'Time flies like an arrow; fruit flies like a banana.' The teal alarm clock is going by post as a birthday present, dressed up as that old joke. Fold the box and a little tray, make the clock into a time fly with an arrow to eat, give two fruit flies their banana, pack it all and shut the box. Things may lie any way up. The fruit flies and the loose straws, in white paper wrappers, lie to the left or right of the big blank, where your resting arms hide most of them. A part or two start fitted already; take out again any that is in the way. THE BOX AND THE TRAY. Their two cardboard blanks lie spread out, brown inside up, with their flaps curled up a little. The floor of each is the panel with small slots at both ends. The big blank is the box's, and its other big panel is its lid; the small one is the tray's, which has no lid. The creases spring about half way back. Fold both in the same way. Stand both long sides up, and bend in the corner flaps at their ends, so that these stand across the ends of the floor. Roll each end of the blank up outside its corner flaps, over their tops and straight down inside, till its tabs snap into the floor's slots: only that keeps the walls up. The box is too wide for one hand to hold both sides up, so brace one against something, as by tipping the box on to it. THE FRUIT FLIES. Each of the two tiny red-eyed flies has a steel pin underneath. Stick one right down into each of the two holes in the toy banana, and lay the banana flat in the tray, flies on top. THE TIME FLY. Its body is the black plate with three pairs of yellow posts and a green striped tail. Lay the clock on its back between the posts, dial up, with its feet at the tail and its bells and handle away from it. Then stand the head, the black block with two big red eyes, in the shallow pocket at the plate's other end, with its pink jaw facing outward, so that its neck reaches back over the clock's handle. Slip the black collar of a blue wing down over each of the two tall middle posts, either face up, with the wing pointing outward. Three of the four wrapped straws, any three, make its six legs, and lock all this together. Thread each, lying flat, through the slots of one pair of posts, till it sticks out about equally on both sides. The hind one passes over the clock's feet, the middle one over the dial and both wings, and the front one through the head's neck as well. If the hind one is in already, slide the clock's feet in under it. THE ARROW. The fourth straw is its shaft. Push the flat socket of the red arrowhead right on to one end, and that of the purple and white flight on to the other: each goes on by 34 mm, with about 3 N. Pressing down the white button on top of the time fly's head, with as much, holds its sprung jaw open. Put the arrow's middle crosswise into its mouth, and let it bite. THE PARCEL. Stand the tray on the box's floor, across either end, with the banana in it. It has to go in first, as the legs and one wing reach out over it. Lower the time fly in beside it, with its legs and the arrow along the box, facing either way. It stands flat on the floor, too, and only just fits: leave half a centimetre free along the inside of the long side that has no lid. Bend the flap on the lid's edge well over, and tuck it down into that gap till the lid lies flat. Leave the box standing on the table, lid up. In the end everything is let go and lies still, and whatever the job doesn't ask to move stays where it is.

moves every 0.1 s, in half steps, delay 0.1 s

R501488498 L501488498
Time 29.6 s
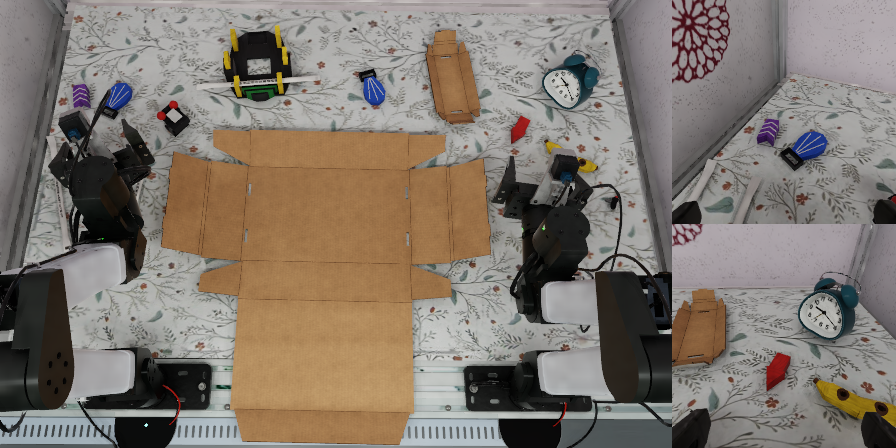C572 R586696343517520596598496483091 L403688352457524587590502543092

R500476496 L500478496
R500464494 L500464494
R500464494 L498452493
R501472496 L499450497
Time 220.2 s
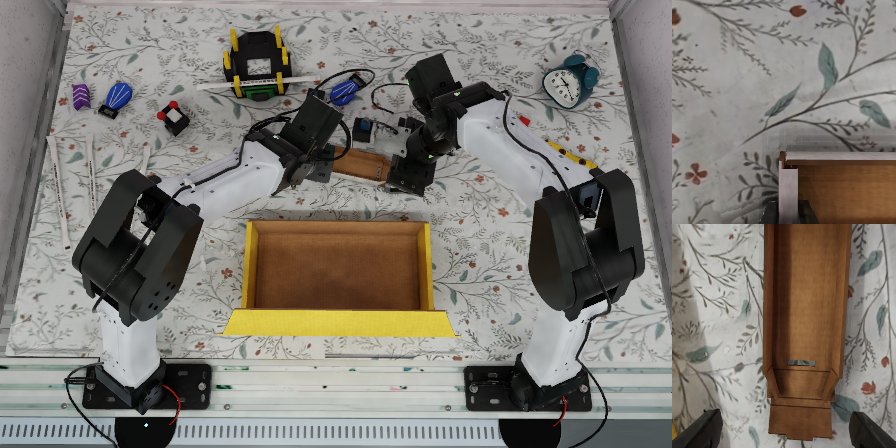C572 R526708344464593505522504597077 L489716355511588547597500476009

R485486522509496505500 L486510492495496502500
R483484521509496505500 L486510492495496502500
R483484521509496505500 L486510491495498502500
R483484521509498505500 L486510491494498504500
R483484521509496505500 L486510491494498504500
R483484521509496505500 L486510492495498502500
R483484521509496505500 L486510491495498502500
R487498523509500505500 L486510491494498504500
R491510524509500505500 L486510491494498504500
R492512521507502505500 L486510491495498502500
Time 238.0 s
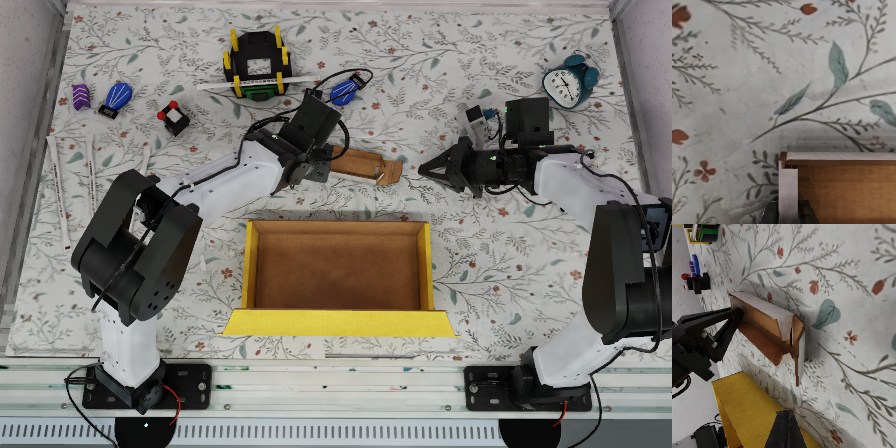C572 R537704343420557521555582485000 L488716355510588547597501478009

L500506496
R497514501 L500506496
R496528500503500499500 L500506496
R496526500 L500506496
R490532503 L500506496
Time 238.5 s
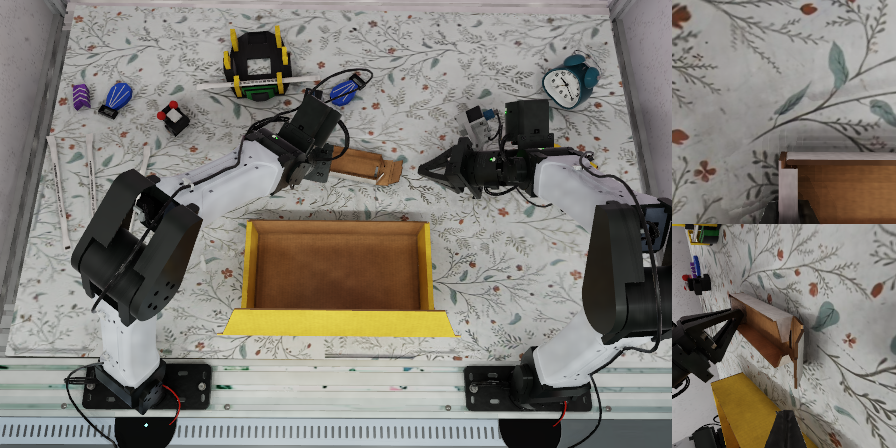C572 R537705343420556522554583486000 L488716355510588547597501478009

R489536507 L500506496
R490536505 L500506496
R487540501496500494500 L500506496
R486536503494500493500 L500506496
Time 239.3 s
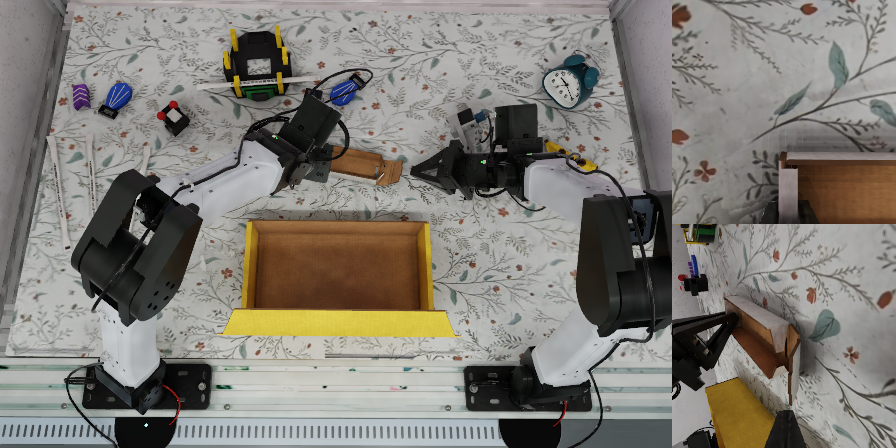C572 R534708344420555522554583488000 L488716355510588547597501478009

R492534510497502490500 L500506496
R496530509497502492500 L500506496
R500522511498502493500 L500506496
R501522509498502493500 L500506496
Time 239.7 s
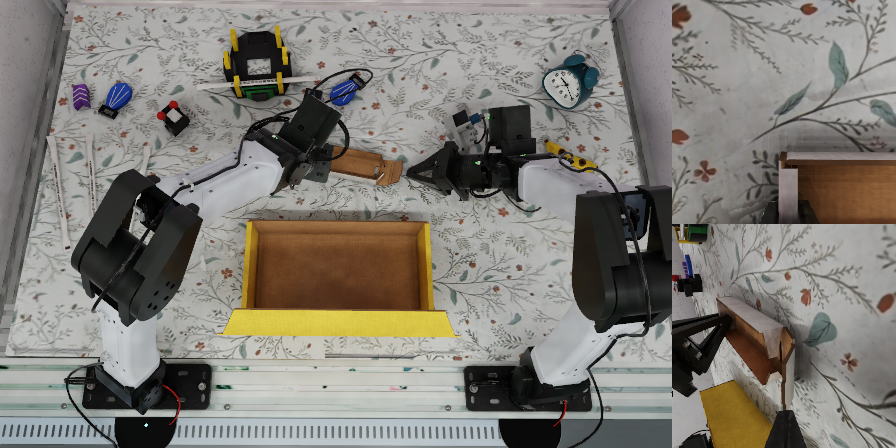C572 R533710344420557522555582487000 L488716355510588547597501478009

R499522508498502493500 L500506494
R499522508498502493500 L500506496
R499522508498502493500 L500506496
R500522506498502493500 L500506496
R500524506498502493500 L500506496
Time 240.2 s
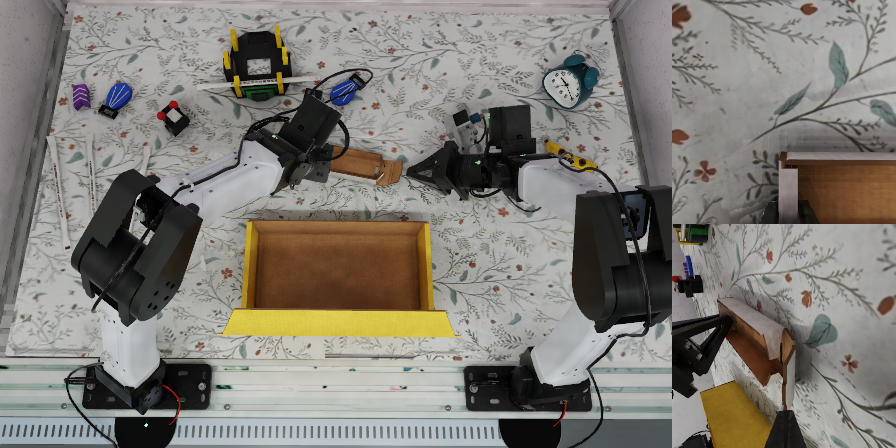C572 R533710344420556522555583487000 L488716355510588547597501478009

R500524506497502492500 L500506496
R500524506497502492500 L500506496
R500524504497502492500 L500506496
R500524504497502492500 L500506496
R500524504497500492500 L500506496
R500524504497500492500 L500506496
R500524504497500492500 L500506496
R500524504497500492500 L500506496
R500524504497500492500 L500506496
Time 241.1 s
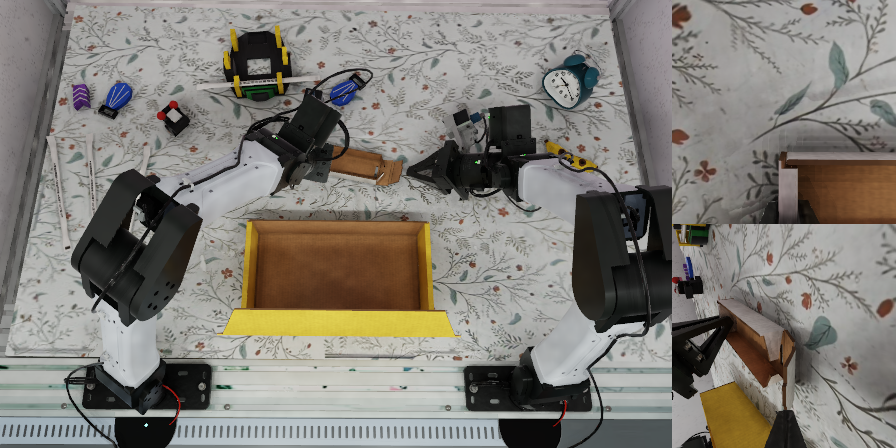C572 R533710344421556522555583487000 L488716355510588547597501478009

R499520504498500495500 L500506496
R499510504 L500506496
L500506496
L500506496
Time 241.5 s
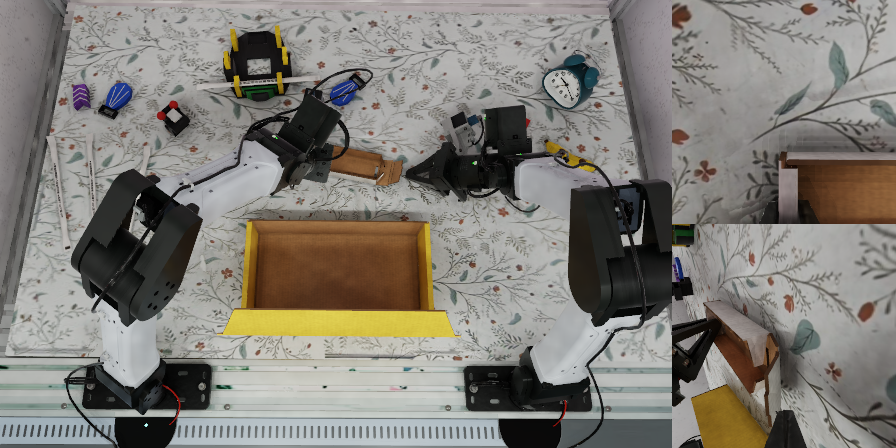C572 R533713344422559521557581485000 L488716355510588547597501478009

L500506496
L500506496
L500506496
L500506496
R489500502 L500506496
R479500505 L500506496
R473496509500500500514 L500506496
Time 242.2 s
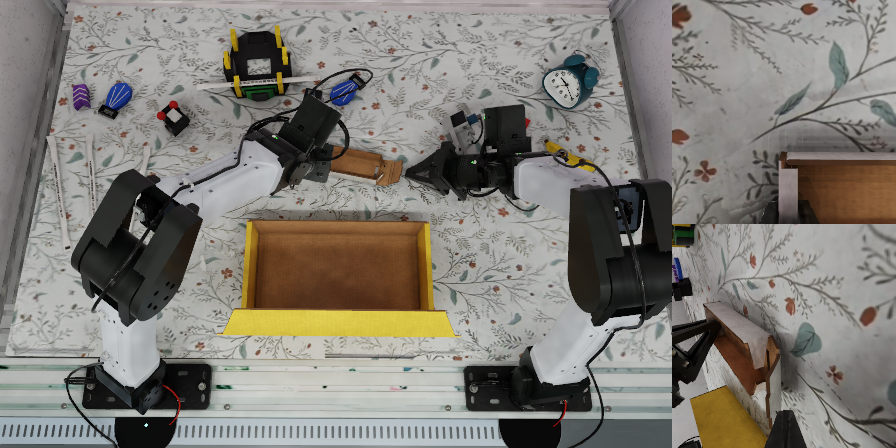C572 R532713345422559521558581486000 L488716355510588547597501478009

R473490515500502500506 L500506496
R478484519501504498500 L500506496
R479482522499504497500 L500506496
R481488516499504497509 L500506496
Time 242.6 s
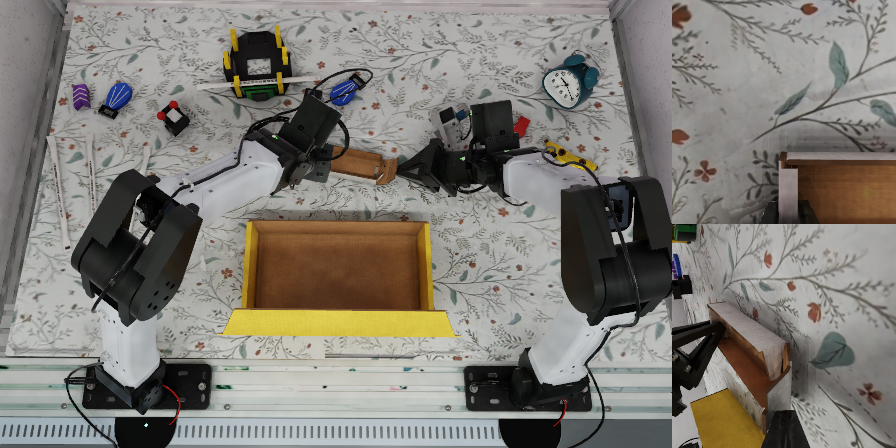C572 R528712346423560521559580487003 L488716355510588547597501478009

R484494509497504497509 L500506496
R487504501495504496512 L500506496
R485504501494504498507 L500506496
R485504501493504495511 L500506496
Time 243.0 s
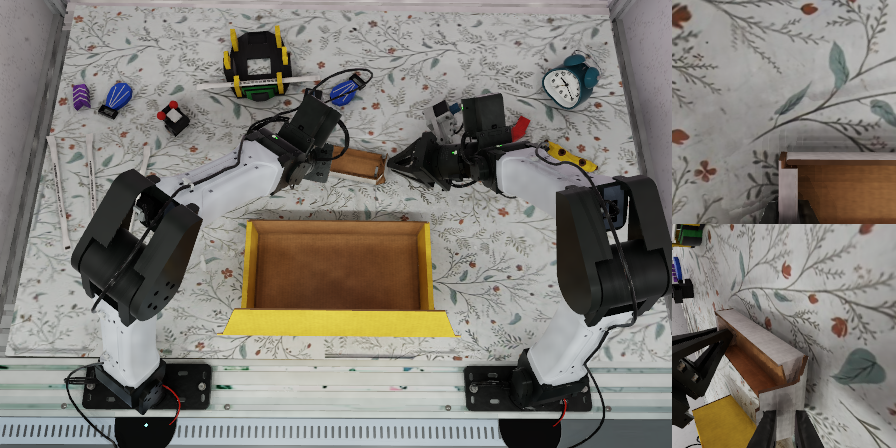C572 R526711348424561521560579488014 L488716355510588547597501478009

R485506501492504493508 L500506496
R485506501493504491500 L500506496
R487510501492502486500 L500506496
R487514499490502481500 L500506496
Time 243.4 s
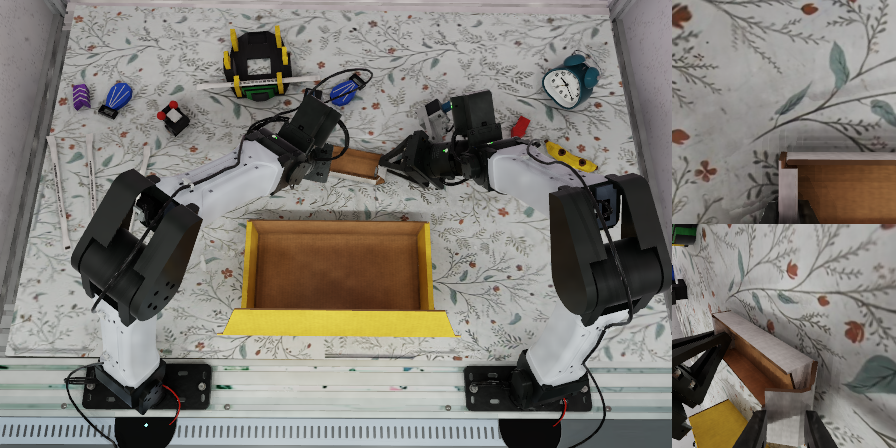C572 R523711348426565521563576487025 L488716355509588547597501478009

R489514500491502484500 L500506494
R493514497493502489500 L502506494
R498516493494502493500 L505506493
R501516492493502495500 L507506492
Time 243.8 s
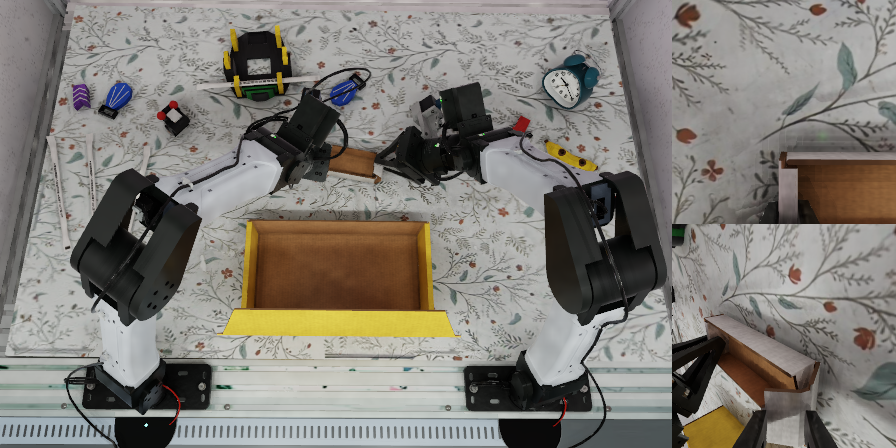C572 R521711349431569520568572486025 L487716355509588547598502479009

R501514492495502496500 L507506492
R501514492495502496500 L507506494
R501514492495502496500 L507506492
R501514492495502496500 L507506492
R501514492495502496500 L507506494
R501514492495500496500 L507506494
R501514492495502496500 L507504494
R501514492495500496500 L507506494
R501514492494500498500 L507506492
R501514492494500498500 L507506494
R501514492494502498500 L507506494
R501514492494500498500 L507506492
R501514492494500498500 L507506494
R501514492494502498500 L507506494
R501514492494500498500 L507506492
R501514492494500498500 L507506494
R501514492494500498500 L507506492
R501514492494500498500 L507504494
R501514492494500498500 L507506494
R501514492494502498500 L507506492
R501512492 L507506492
R501512492 L507506494
R501512492 L507506492
R500512494 L507506492
R501512492 L507506494
R501512492 L507504494
R501512492 L507506494
R501512492 L507506494
R501512492 L507506492
R501512492 L507506494
R499510491 L507506492
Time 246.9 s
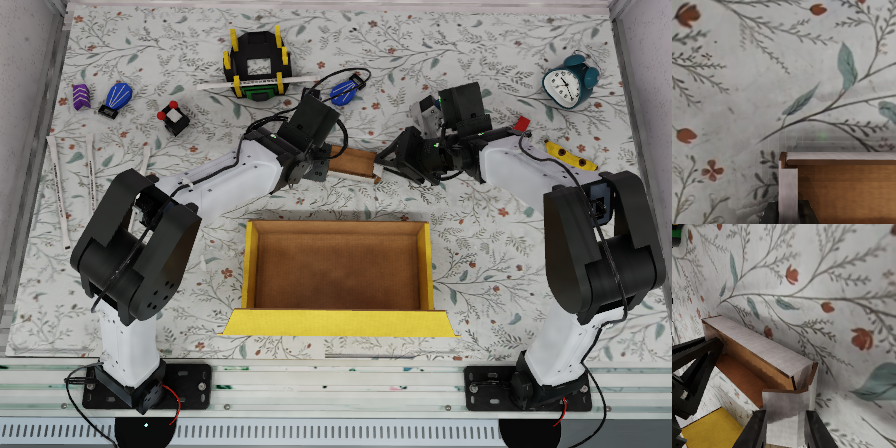C572 R521711349431570520568572485025 L487716355508588547598502479009

R499510491 L507506494
R499510491 L507506494
R499510491 L507504494
R499510491 L507504494
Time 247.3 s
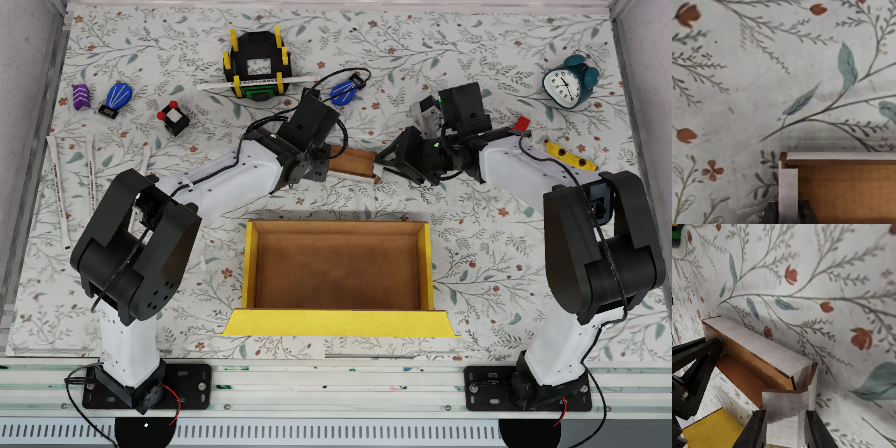C572 R521711349431570520568572484025 L487716355508588547598502479009

R499510491 L507506492
R499510491 L507506492
R499510491 L507506492
R499510491 L507506492
R499510491 L507504494
R499510491 L507506492
R499510491 L507504492
R499510491 L507506492
R499510491 L507506494
R499510491 L507506492
R499510491 L507506492
R499510491 L507506492
R499510491 L507506492
R499510491 L507504492
R499510491 L507506492
R499510491 L507506492
R499508491 L507504492
R499512491495496490500 L507506492
R497514492493496480500 L507506492
R497516492490496470500 L507504492
R499506497491496469500 L507504492
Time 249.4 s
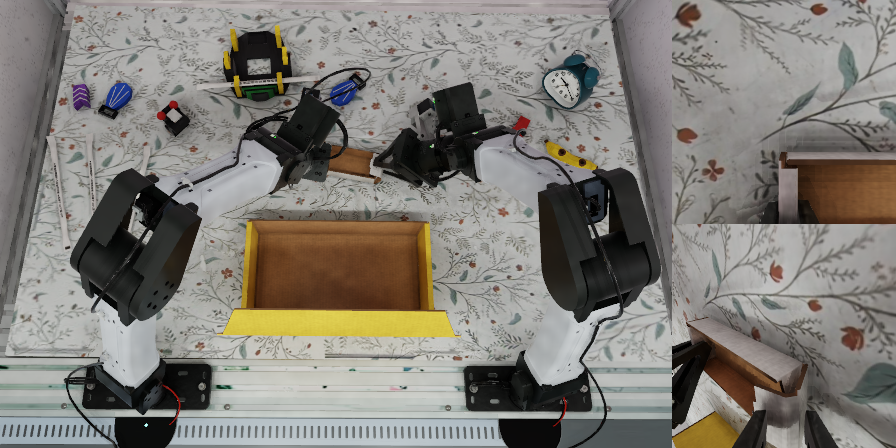C572 R520714348435574517572567482025 L487716355508588547598502479009

R509488505494496470500 L507506492
R513488505494498470500 L507506492
R515488506494498470500 L507506492
R516488504495498468500 L507506492
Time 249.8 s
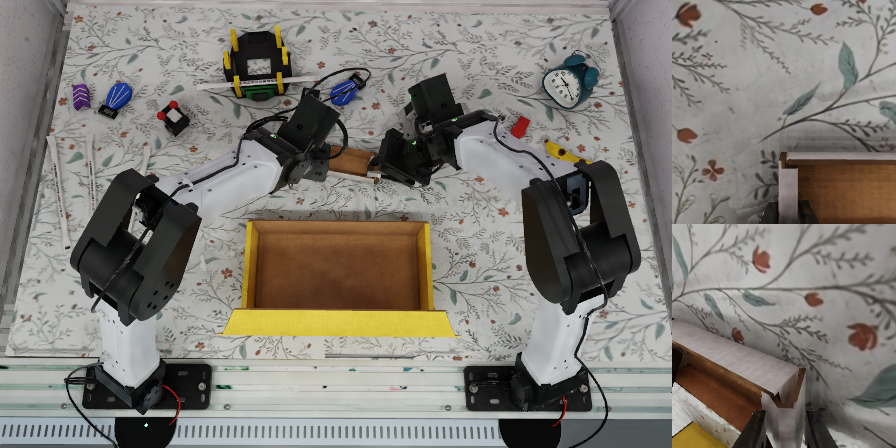C572 R519716348447584511582554480025 L487716355508588547598502479009

R516488504493498467495 L507506492
R518486505493498467495 L507506492
R519486505493498467495 L507504492
R519486505492498469500 L507506492
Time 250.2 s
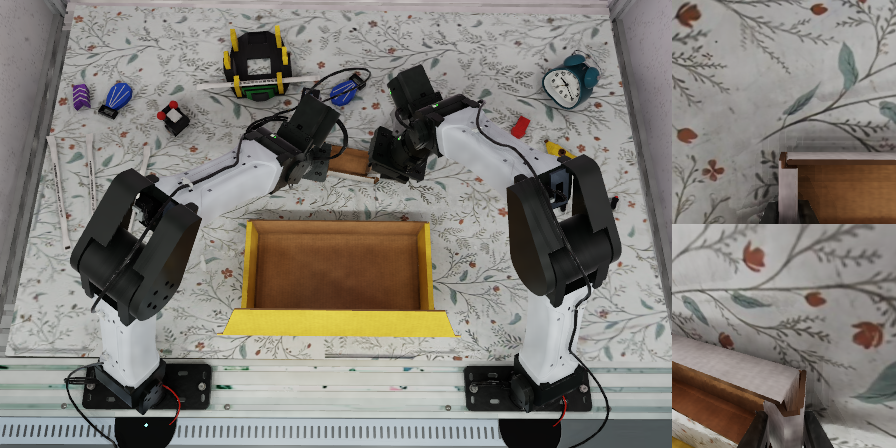C572 R518717347461592506589539479021 L487716355508588547598502479009

R518486503492500469500 L507506492
R518486503492500469500 L507506492
R518486503492500469500 L507504492
R518484505492502469500 L507506492
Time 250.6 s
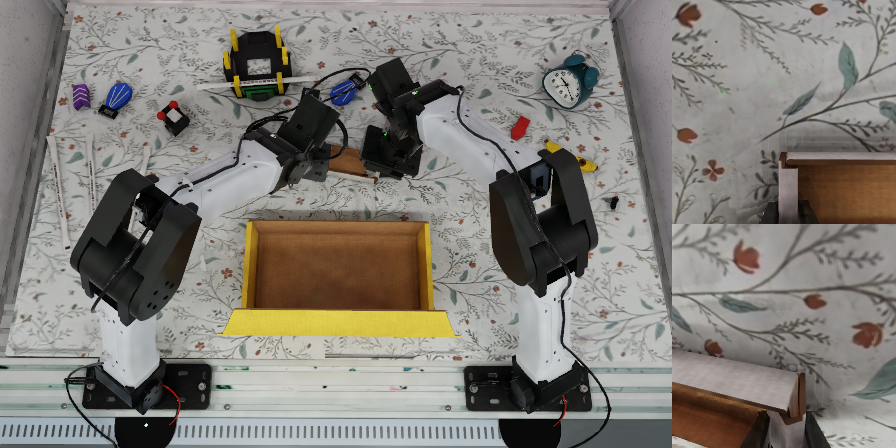C572 R518718347476597501595524480019 L487716355508588547598502479009

R519484505492502469494 L507506492
R519484505492504471494 L507504492
R518484505495504474493 L507504494
R518486505496504477494 L507504492
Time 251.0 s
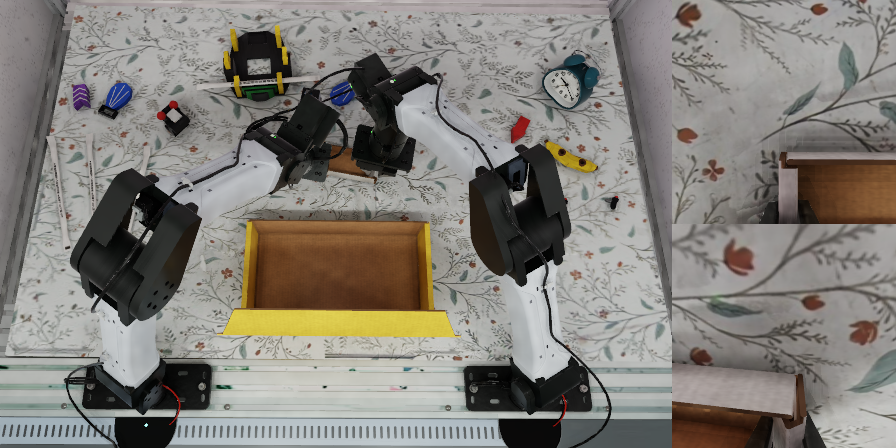C572 R518718347491599496598508480015 L487716355508588547598502479009

R515486506497504484500 L507506492
R513488505499504491500 L507506492
R513488505499504497495 L507504492
R512488507501504498495 L507504492
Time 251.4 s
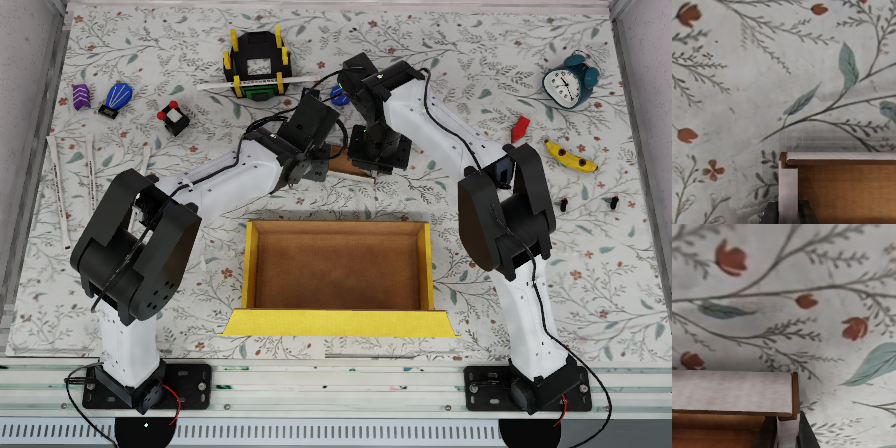C572 R519718347499600494598500480011 L487716355508588547598502479009

R511488506500504500495 L507506492
R511488506500504500495 L507506492
R511488506500504500495 L507504492
R511488506500504500504 L507504492
R511488506 L507504492
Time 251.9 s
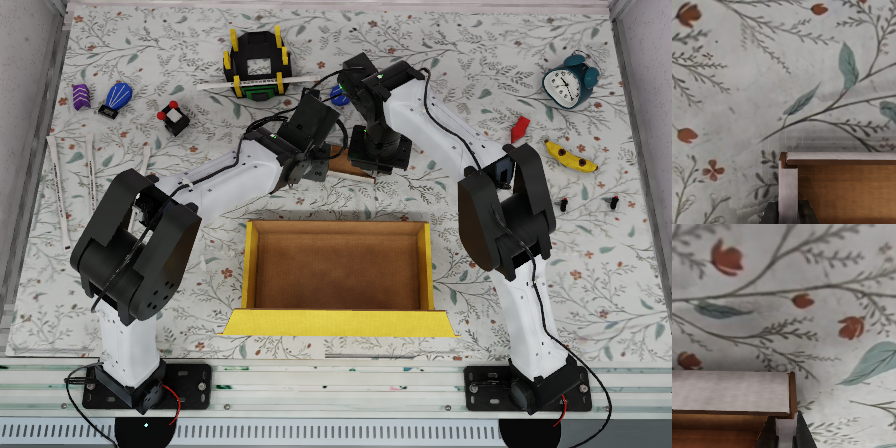C572 R519718347499600494598499480008 L487716355508588547598502479009

R509488505 L507506492
R505488504 L507506492
R505488504 L507506492
R505490504 L507504492
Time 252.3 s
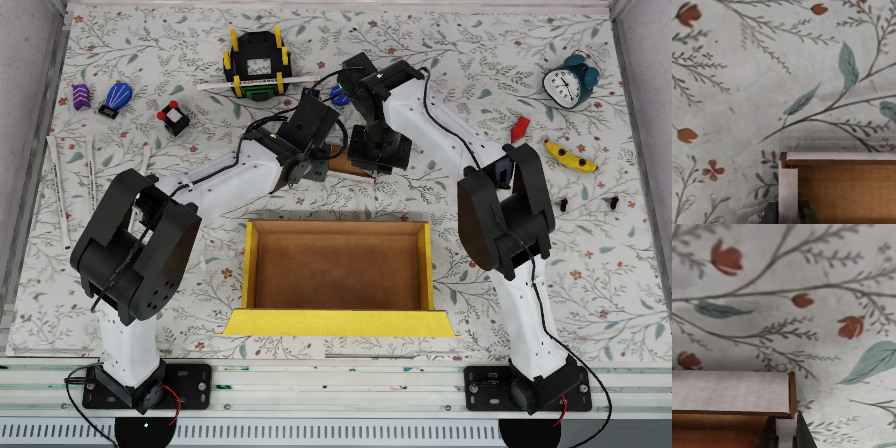C572 R519717347500600494598499480008 L487716355508588547598502479009

R505490504 L507504492
R505490504 L507504492
R505490504 L507504492
R505490504 L507504492
R505490504 L507504492
R505490504 L507504494
R505490504 L507504494
R505490504 L507504494
R505492504 L507504494
R505492504 L507504492
R505492504 L504504495498502499514
R505492504 L501502496498500499512
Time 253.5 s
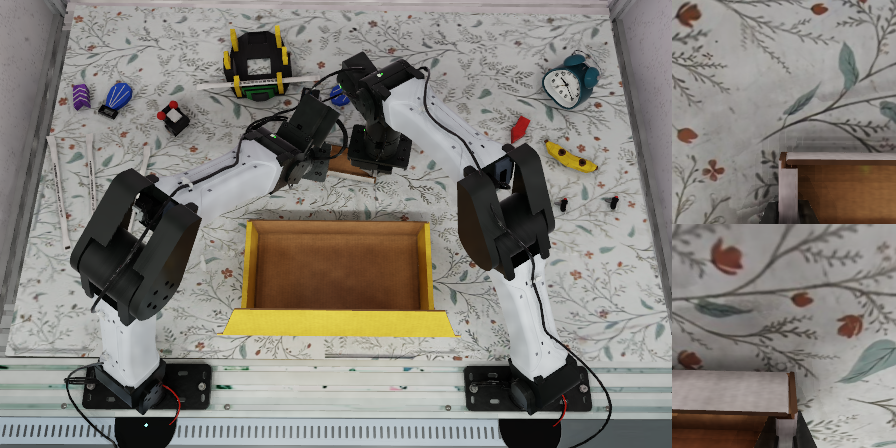C572 R519717347500600493598499480008 L487716355508588547598502479009

R505492504 L501502498498500499528
R504492506 L505498498501502498520
R503492508 L510492497499502497511
R502492507 L514484497
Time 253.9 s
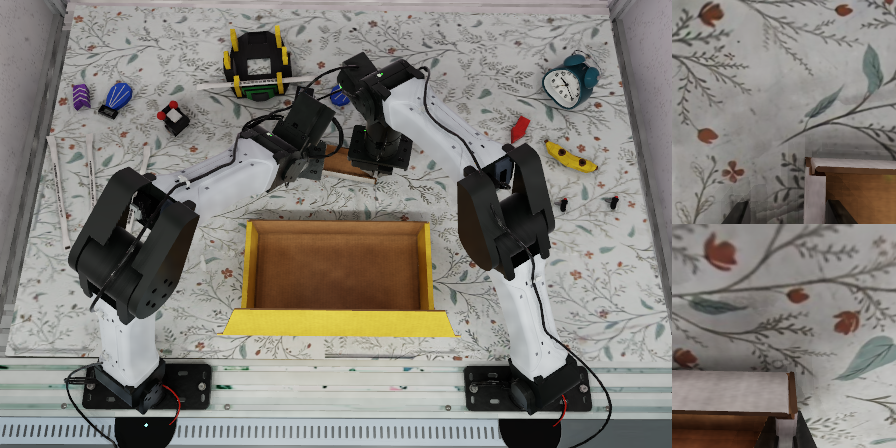C572 R519717347500600493598498480008 L484716356506588547598504481040

R502492507 L514478497
R502492507 L514472497
R503492508 L514466497
R503492510 L516462497
R502494511 L517450500501504496500
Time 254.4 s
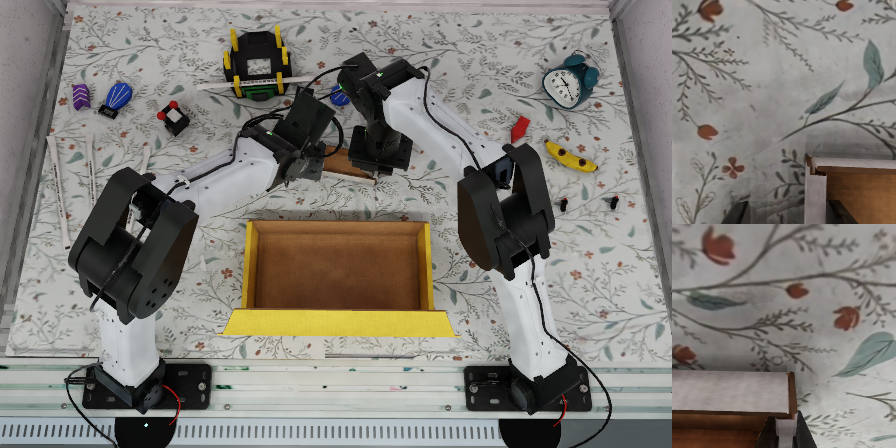C572 R519717346500600492598498480008 L484716355505589546598504481040

R503494514506502502500 L516438502504504495500
R503494514506502502500 L516422504505504493500
R503494516508502501500 L516406508507504492500
R504494519508502501500 L506394513510504491500
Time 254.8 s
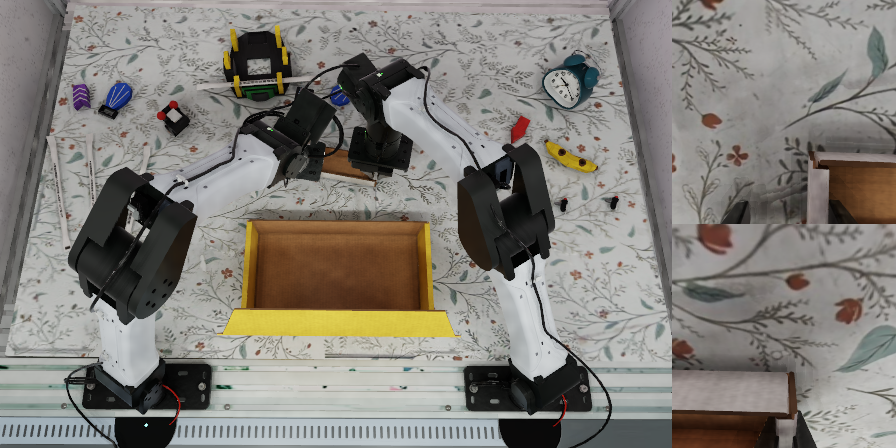C572 R519717345499599490598499480008 L483715354504591542598505481040

R506494519509502499500 L496382522514504490500
R505494521511502500500 L502388529518504487500
R507494522511502500500 L507398537522502487500
R509494521510502497500 L512410541524500488500
